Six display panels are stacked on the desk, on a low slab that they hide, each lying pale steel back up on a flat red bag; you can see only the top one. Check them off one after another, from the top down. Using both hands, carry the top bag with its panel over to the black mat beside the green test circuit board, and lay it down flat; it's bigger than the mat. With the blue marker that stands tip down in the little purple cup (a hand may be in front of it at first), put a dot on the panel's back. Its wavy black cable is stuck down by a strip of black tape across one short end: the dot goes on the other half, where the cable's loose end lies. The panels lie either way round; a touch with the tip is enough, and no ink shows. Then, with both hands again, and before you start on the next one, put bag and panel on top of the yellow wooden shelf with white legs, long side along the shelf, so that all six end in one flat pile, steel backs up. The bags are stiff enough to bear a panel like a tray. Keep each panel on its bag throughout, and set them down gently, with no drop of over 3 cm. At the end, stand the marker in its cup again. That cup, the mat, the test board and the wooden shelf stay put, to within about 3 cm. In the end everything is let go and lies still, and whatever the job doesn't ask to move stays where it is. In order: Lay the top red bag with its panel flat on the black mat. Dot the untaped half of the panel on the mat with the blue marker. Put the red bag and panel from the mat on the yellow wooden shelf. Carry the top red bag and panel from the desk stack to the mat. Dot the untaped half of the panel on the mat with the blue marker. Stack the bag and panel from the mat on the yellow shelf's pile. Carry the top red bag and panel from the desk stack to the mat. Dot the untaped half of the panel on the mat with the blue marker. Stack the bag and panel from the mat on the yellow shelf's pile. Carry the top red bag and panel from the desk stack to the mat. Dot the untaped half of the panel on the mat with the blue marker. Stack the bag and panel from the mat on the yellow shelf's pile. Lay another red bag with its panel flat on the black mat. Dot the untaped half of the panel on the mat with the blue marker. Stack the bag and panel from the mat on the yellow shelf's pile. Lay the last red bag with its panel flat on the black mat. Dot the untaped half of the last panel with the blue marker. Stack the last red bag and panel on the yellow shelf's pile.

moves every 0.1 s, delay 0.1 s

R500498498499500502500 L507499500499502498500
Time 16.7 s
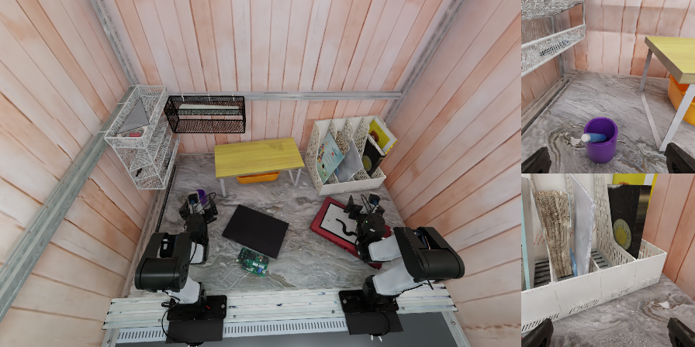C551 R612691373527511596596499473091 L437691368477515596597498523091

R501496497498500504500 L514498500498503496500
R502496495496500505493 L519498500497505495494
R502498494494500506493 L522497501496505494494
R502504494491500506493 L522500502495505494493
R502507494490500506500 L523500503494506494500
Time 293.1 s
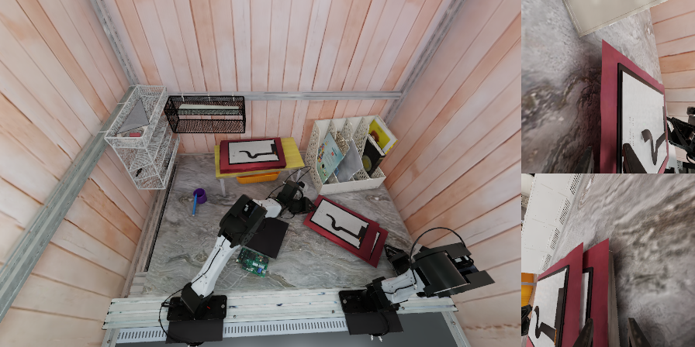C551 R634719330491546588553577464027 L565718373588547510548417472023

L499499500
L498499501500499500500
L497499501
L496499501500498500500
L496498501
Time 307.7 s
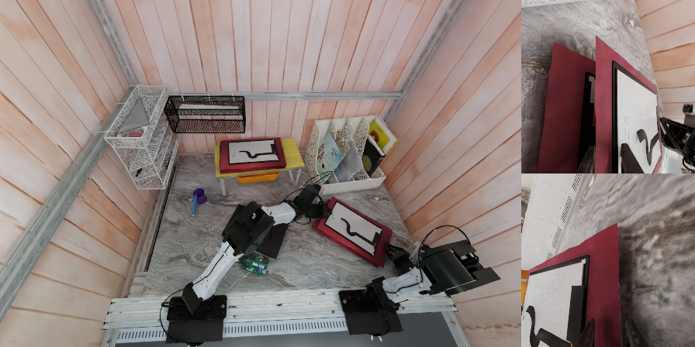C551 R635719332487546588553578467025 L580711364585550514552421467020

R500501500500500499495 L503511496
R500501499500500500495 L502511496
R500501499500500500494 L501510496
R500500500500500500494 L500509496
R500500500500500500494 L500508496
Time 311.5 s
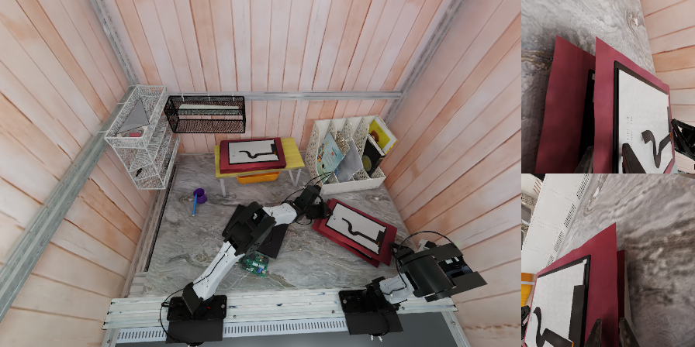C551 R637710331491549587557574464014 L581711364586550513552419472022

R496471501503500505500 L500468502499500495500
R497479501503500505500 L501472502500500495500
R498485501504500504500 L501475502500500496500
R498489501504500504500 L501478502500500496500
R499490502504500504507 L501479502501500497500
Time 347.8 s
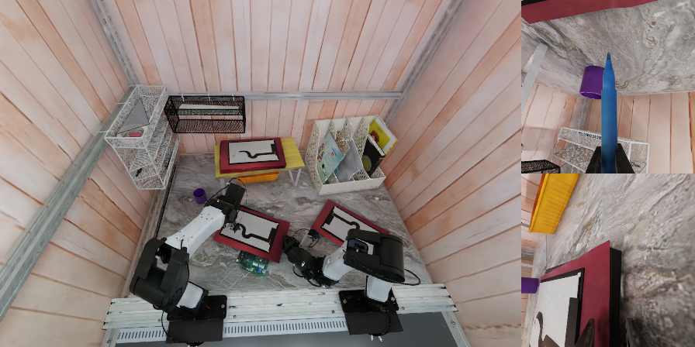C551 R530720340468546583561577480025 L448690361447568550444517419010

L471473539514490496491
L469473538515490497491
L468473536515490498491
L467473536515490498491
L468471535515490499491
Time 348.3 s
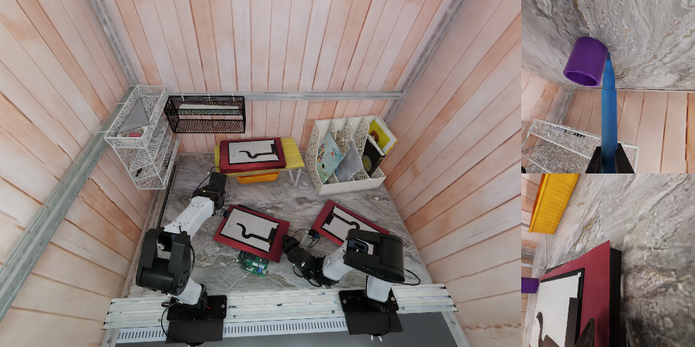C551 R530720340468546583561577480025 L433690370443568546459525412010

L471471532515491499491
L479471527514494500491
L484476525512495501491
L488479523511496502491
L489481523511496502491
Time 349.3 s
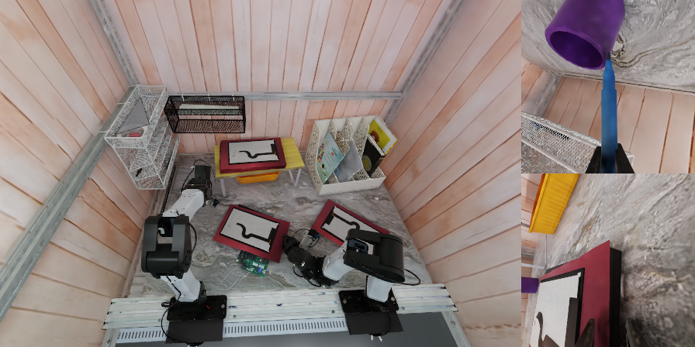C551 R530720340468546583561577480025 L421692378439566544469532410010

L499482518510498503491
L499479517510498503491
L498478515510498503491
L499477514509498503491
L499476513509498503491
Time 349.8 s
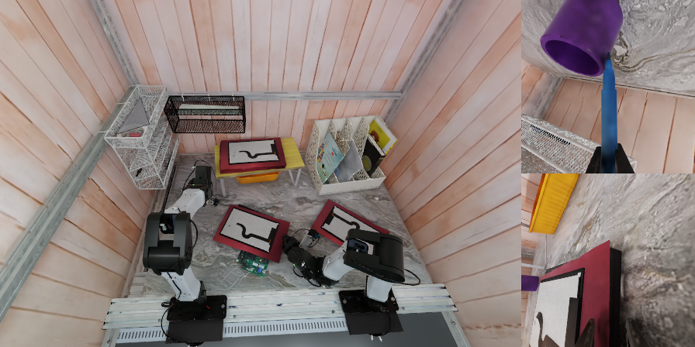C551 R530720340468546583561577480025 L421694379439566545469532411010

L499476512509498503491
L498476512509498503491
L498477511508498503491
L499481509507499502491
L499487504504499501491
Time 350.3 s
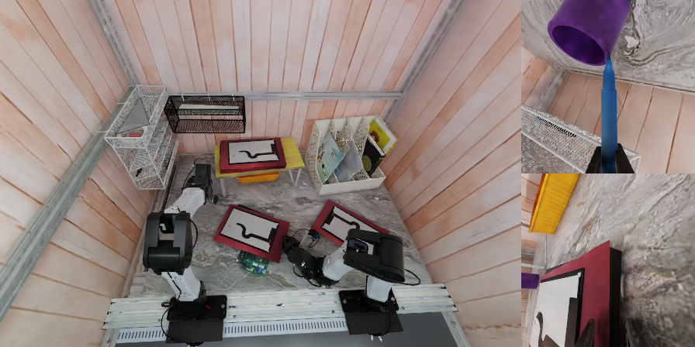C551 R530720340468546583561577480025 L420690382438562548470537412010

L499493500
L500495499
L501496499
L501497498
L501498498
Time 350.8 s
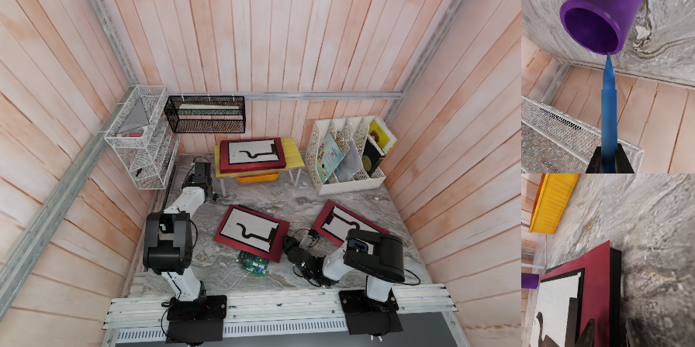C551 R530720340468546583561577480025 L420689383437561548470538412010

L501498498
hold
hold
hold
hold
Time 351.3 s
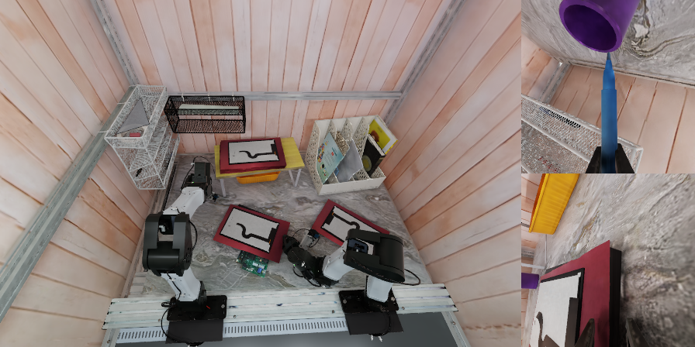C551 R530720340468546583561577480025 L420688382437561548470538412010

hold
L500501506
L500501510
L499501513
L498507514
L498514508496500500491
L499518504495500500491
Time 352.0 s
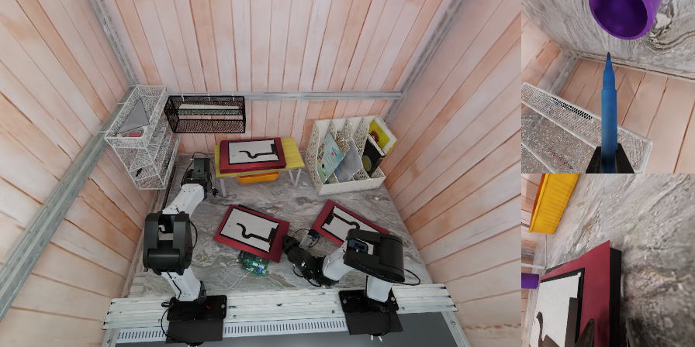C551 R530720340468546583561577480025 L420684387437559550470542414010

L501523501495500500491
L502526501496500500491
L503531502496500500491
L505534503497500500491
L505536501497500501491
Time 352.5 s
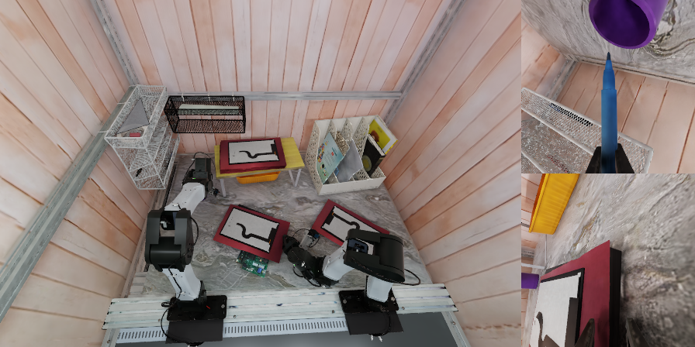C551 R530720340468546583561577480025 L421687388437560550470541414010

L505538500496499501491
L504535498496499501491
L503533498497499501491
L503532494
L503532492497499501491
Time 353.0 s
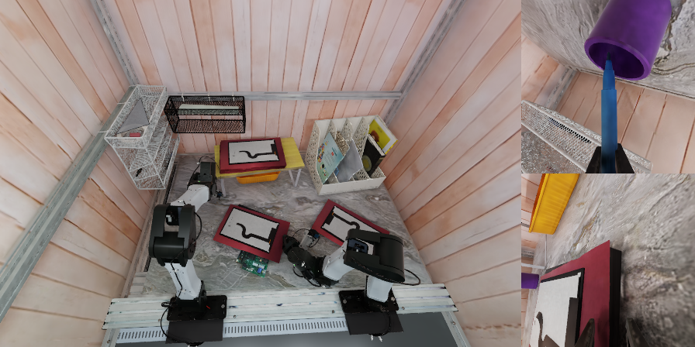C551 R530720340468546583561577480025 L423694388437560550470541414010

L503530490497499501491
L502527489497499501491
L500523490497499501491
L499520490497499501491
L500518490
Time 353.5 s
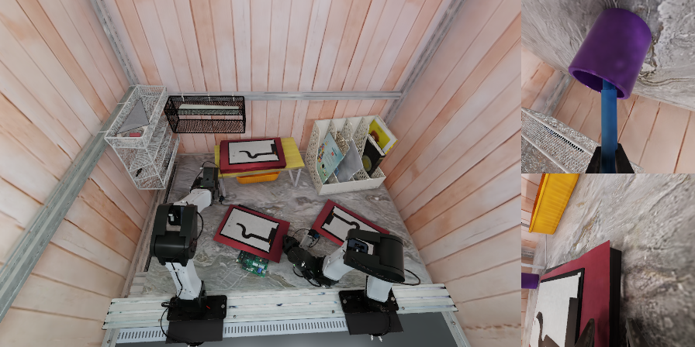C551 R530720340468546583561577480025 L425698386437560550470540414010

L500517489
L500516488
L500515487
L500512488
L500509491
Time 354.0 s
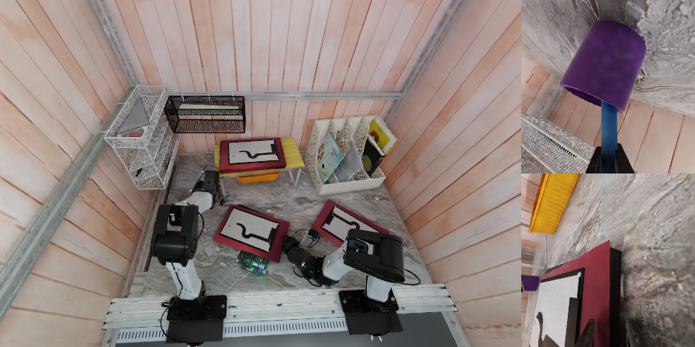C551 R530720340468546583561577480025 L426702383437561549470539413010

L499506494
L498505495
L498505494
L498505495
L498504495
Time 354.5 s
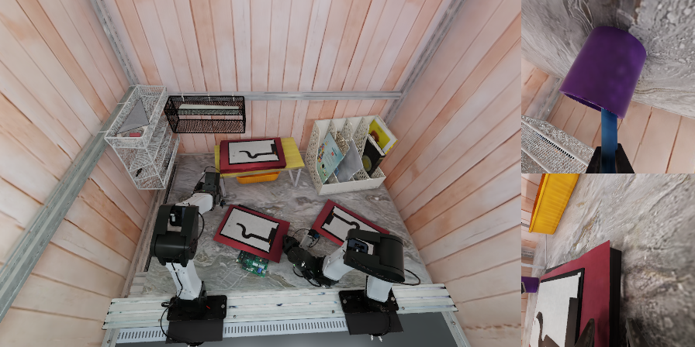C551 R530720340468546583561577480025 L426702382437561548470539413010

L499503497
L499502498
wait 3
L500502501
L501503501
L501503502499500500535
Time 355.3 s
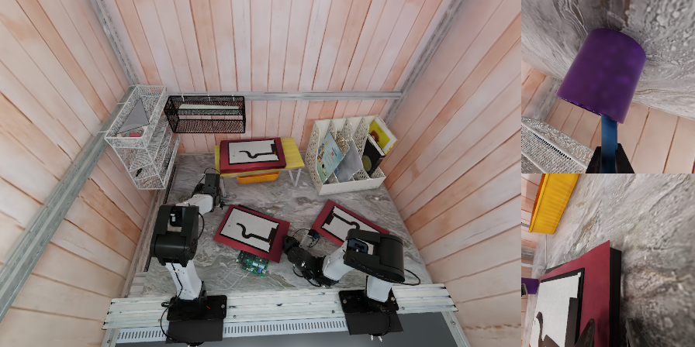C551 R530720340468546583561577480025 L425703382436560548470538413010

L501503502500500500535
L501503502500501500524
L501503502
L501503501
L501504501
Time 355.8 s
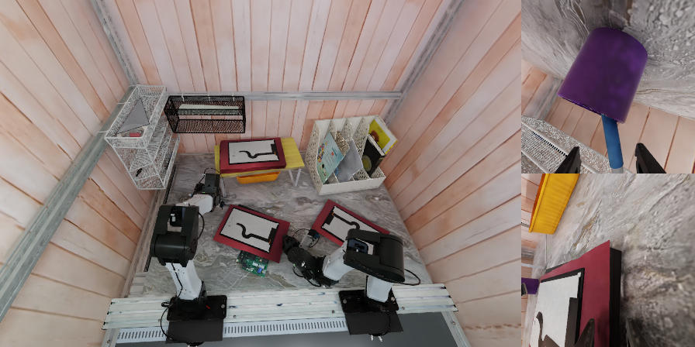C551 R530720340468546583561577480025 L425703382436560548471539413044

L505494497500499499500
L510485493502498499500
L519479489502498495500
L524473487503498491500
L520480488503496484500
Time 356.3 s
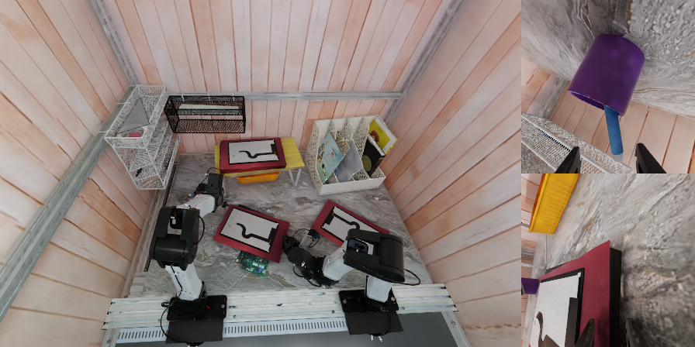C551 R530720340468546583561577480025 L430699379438561549471541413044

L516490491502494479500
L514499492501493475494
L514502491500493473494
L513501490500492471493
L512498491501491470500
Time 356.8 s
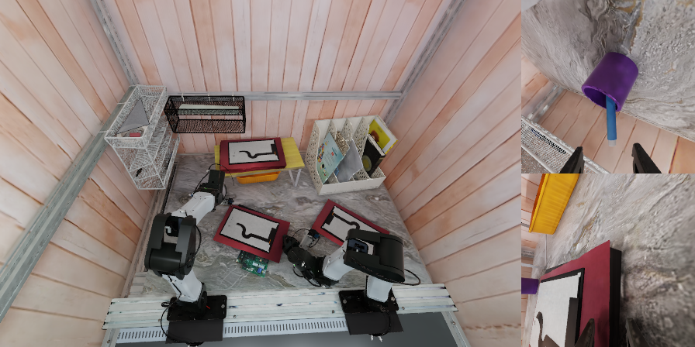C551 R530720340468546583561577480025 L436698376452574547489548413037

L513496493501491470495
L514496493501490470500
L515496493501490470500
L515496493501489470500
L515496493500488470495
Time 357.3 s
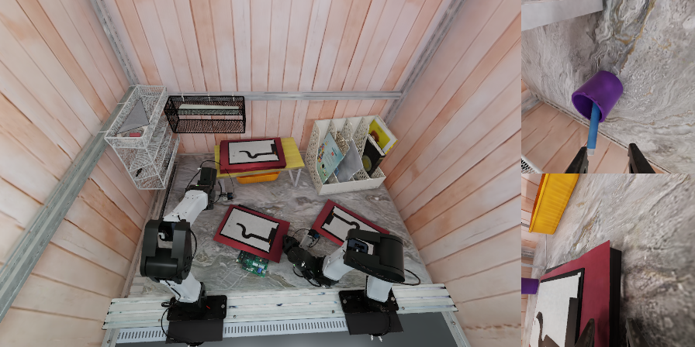C551 R530720340468546583561577480025 L439699373471585544516549414032

L515495494499488470495
L516495494498488470500
L517494494498488470500
L517494493498488470500
L517493493498488470500
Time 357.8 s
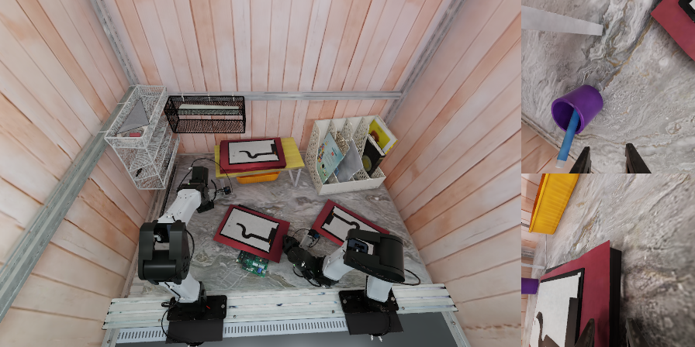C551 R530720340468546583561577480025 L442700370493592539543538418028

L517492494498487470500
L517493494498487471500
L517494494497487471500
L517495493496488471500
L516497491494488470500
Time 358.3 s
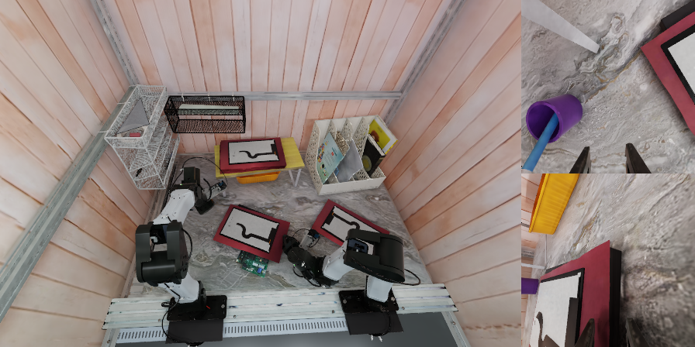C551 R530720340468546583561577480025 L445700368514591538565521427028

L517500489493488470495
L518502488491488470495
L518504487490488470500
L518503489490488470500
L517505489490488469500
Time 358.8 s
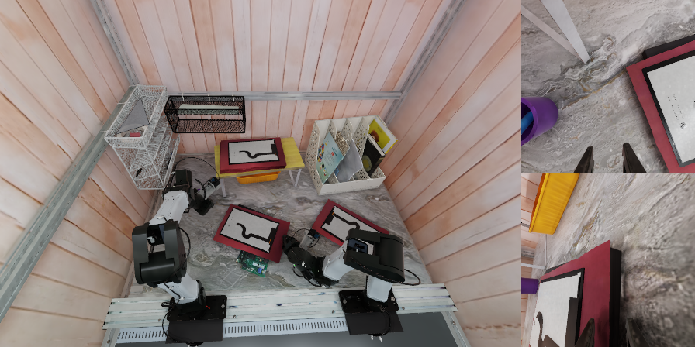C551 R530720340468546583561577480025 L449700366534586538579496439023

L517506489490488469500
R499500499 L517507491490489469500
R498499498 L516506493490489469500
R497499498 L516505494490490470500
R496499497500501501500 L515504494490490469500
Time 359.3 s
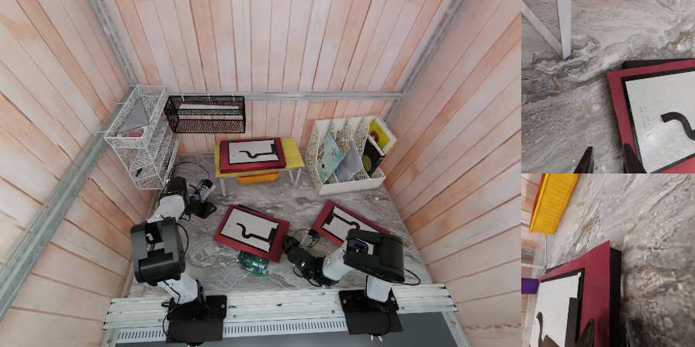C551 R530720340468547583561577480025 L452703362553576536581465453023

R495499496 L515504493489490469500
R494499495 L515504493489490469500
R493499495499499503500 L515503493488490469500
R492499495499499503500 L513503494489490470500
R491499495499499503500 L511502495490491472500
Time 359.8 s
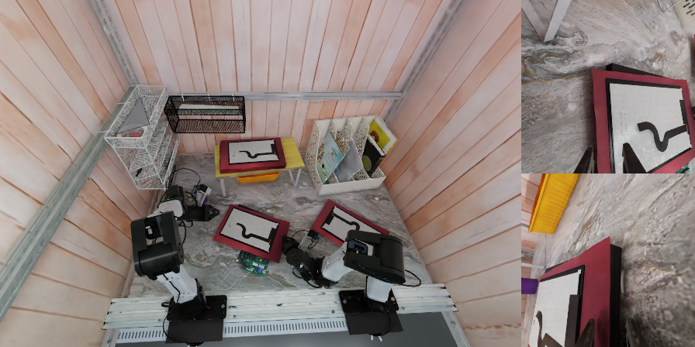C551 R529720339469546583561577480025 L456707360570562536572437470023

R491499495499499503500 L509500496492493477500
R492499495499498503500 L508499498494494480500
R492499496499499502500 L507500498496495482500
R492499496 L505501497496495484500
R492499496499498502500 L503502498497497486500
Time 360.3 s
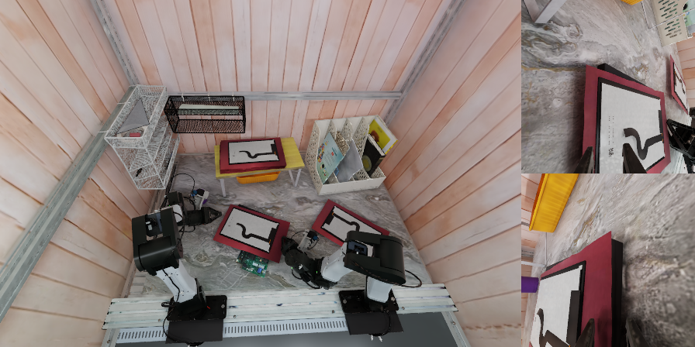C551 R528720338469547583561577479025 L459709358577552538561423481023

R493499496499498503500 L502502500499498489500
R494499497499498503500 L502500500500499491500
R494499497499498503500 L503499498499499492500
R494499497499498503500 L502498498499499492500
R494499497499498503500 L502498498499500493500
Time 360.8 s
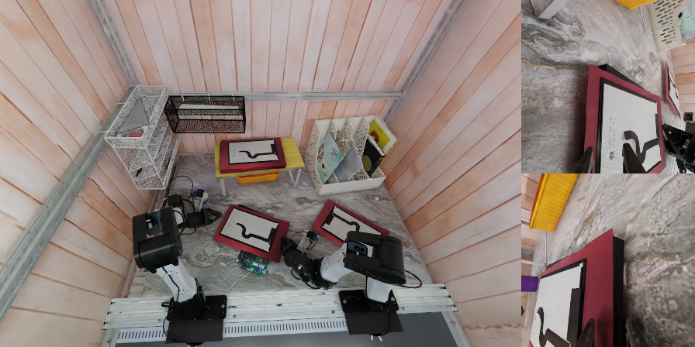C551 R528720338469547583561577479025 L459710359578549540559421483023

R494499497499498503500 L502498497499500493500
R495499497 L502498497499500493500
R496499498 L502498497499500494500
R498499499 L502499498499500496500
L502499499
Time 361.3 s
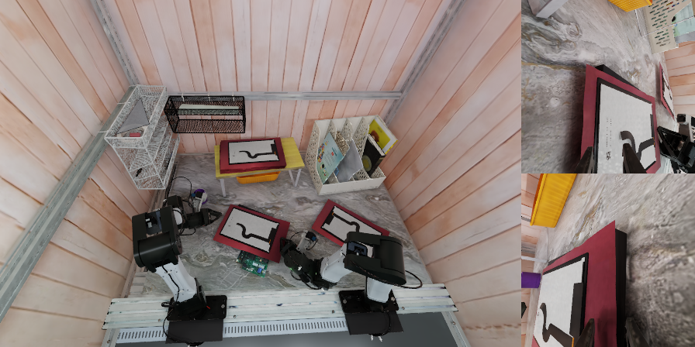C551 R526720337466547581559578480025 L459709358580544540554418483023

hold
hold
hold
hold
L500508500
L500514499
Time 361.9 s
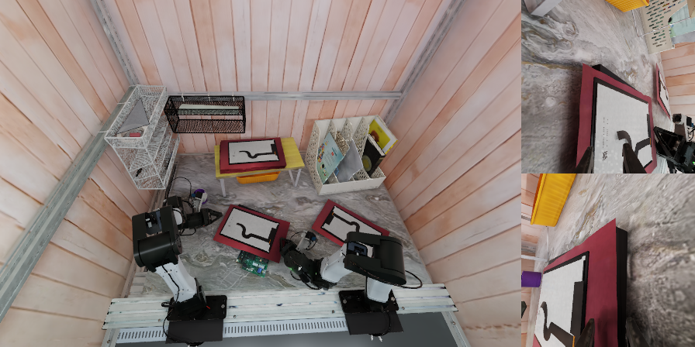C551 R526720337466547581559578480025 L459709358580544540553417483023

L500519499
L499519501
L498512503
L498510504
L498509504
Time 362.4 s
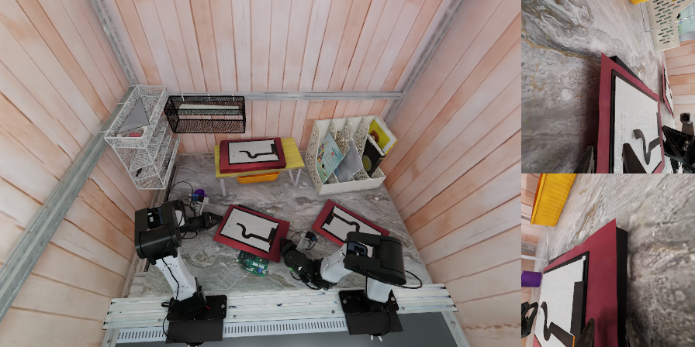C551 R526720337466547581559578480025 L460716357581544540553416485023

L499509504
L499506503
L499502502
R500500501 L502500501500500501500
L505501499499500500500
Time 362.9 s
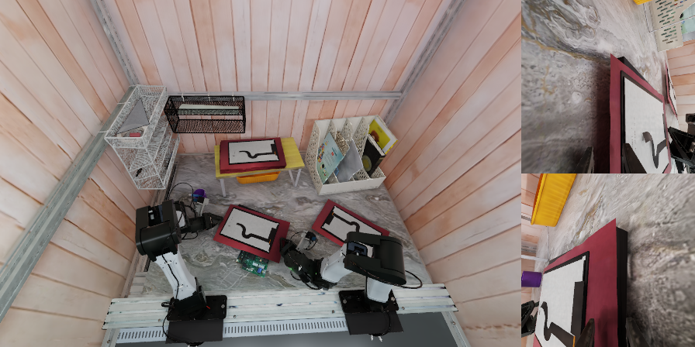C551 R526720337466547581559578480025 L459718358581544540553417484023

L506501498498500500500
R499500501 L508500498500500501500
R498500500 L509499499502501502500
L508498500503501502500
L504497503503501503500
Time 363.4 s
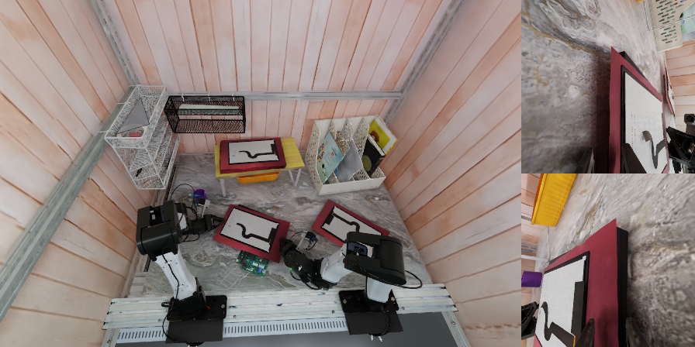C551 R526720337466547581559578480025 L461719357581542540551416485023

L502497503503501503500
L502497502502501503500
L502497502502501503500
L501497502502501503500
L501497502502500503500
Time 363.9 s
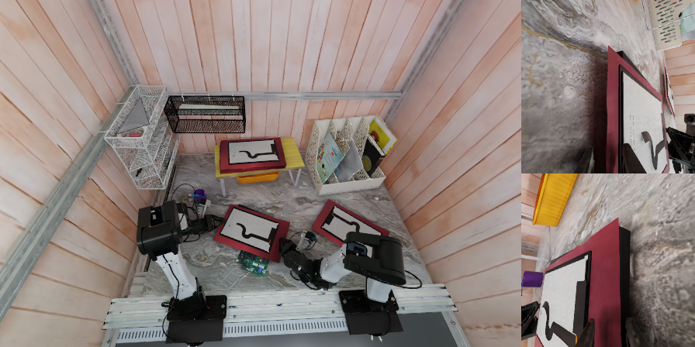C551 R526720337466547582559578480025 L462719357581542540551416485023

L499497502502500503500
L499498502
L499499502
hold
hold
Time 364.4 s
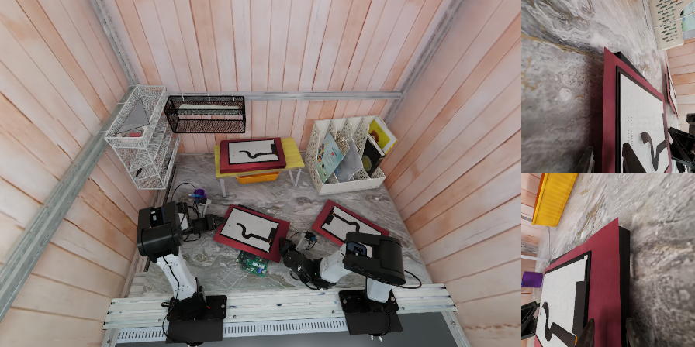C551 R526720337466547582559578480025 L462719357580544540553417484023

hold
hold
R500500500500500500495 L500499501500500500495
R500500500500500500495 L500499501500500500495
R500500500500500500494 L500499501500500500494
R500499500500500500494 L499500501500500500494
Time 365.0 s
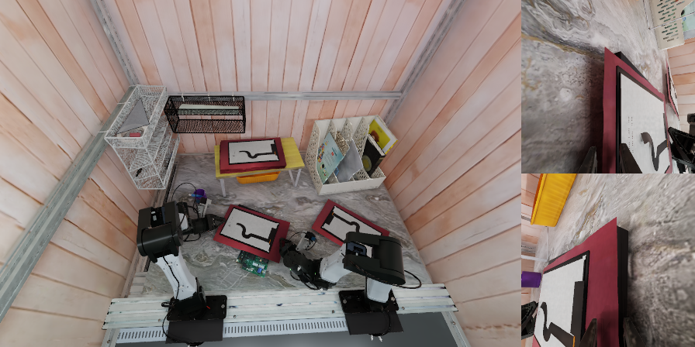C551 R526720337466547582560578480019 L462719357580544540554417484017

R499499501500500500494 L499500501500500500494
R499499501500500500494 L499500501500500500494
R499499500500500500494 L499500501500500500495
R499499500500500500494 L499500501500500500495
R499499500500500500495 L499501501500500500507
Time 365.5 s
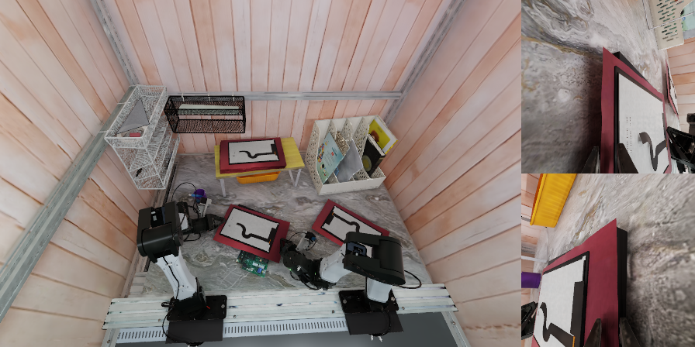C551 R526720337467547582560578479014 L462719357580544540554417483014

R499499500500500500495
R499499500500500500507
hold
hold
hold
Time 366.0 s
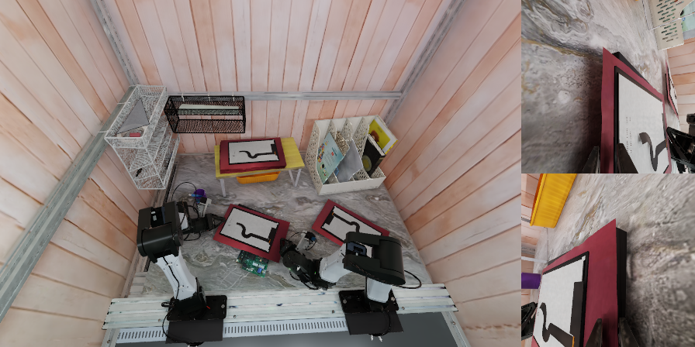C551 R526720337467547582559578479013 L462718357580544540554417483014

hold
R499488500501500501500 L500491500
R499477501 L500481501501500500500
R500472500 L501474501
R500470501 L501469500
R499480501 L500477501
R499488501 L499486501
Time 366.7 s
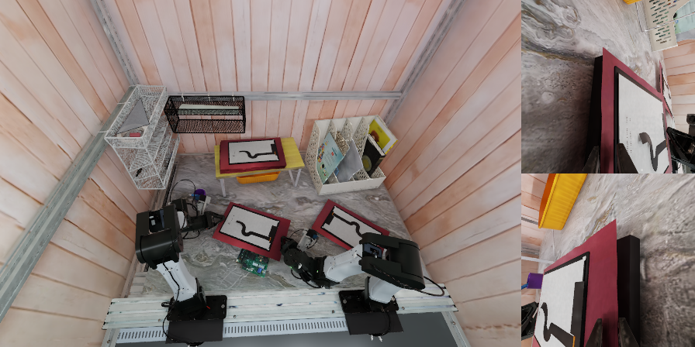C551 R526713337467547582559578479013 L462712357581544540553417484014

R499494501 L499493501
R499495501 L500495500
R499495501 L500494501
R499495501 L500494501
R499495501 L499494501
R499496501 L499496501
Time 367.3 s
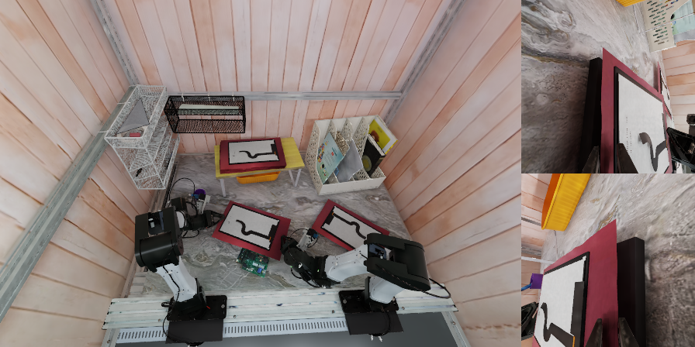C551 R526712337467547582559578479013 L462711357580544540554417484014

R499497501 L500497501
R500498501
R500498501
R500498501
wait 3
R496490499500496498500 L499491501498498499500
R491482497499491496500 L499482502497497498500
R490470506499487497500 L496470504496493498500
